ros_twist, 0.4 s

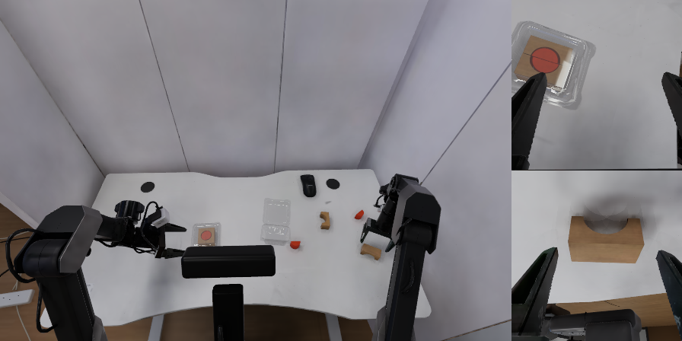R 349 -444 48, -27 13 -95, -41 -91 0, 76. L 323 190 133, 16 -85 -50, -92 -31 23, 88. Camera -46 -36 891, 66 0 -75, 0 -100 0

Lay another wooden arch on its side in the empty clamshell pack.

right_twist: {linear: {x: -0.004, y: 0.007, z: -0.012}, angular: {x: 0.00, y: 0.00, z: 0.00}}
right_gripper: {position: 0.076}
left_twist: {linear: {x: 0.000, y: 0.000, z: 0.000}, angular: {x: 0.00, y: 0.00, z: 0.00}}
left_gripper: {position: 0.088}
